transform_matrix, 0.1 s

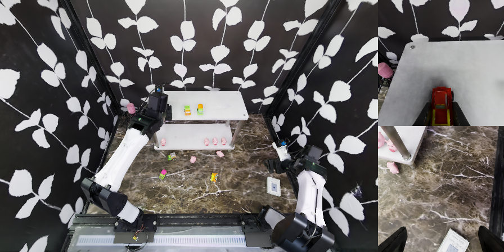R 252 -373 181, 62 17 -77, 27 -96 0, 89. L 429 178 370, 87 0 -49, 0 -100 0, 25. Camera -110 60 906, 63 -1 -78, 0 -100 1
right matrix: 0.743 0.265 0.615 0.252 0.202 -0.964 0.172 -0.373 0.638 -0.003 -0.770 0.181; gripper: 0.089
left matrix: 0.494 0.003 0.869 0.429 0.006 -1.000 0.001 0.178 0.869 0.005 -0.494 0.370; gripper: 0.025

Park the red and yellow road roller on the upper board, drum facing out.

right matrix: 0.742 0.266 0.615 0.252 0.202 -0.964 0.172 -0.373 0.639 -0.003 -0.769 0.181; gripper: 0.091
left matrix: 0.501 0.018 0.865 0.427 0.009 -1.000 0.015 0.181 0.865 0.000 -0.501 0.370; gripper: 0.022
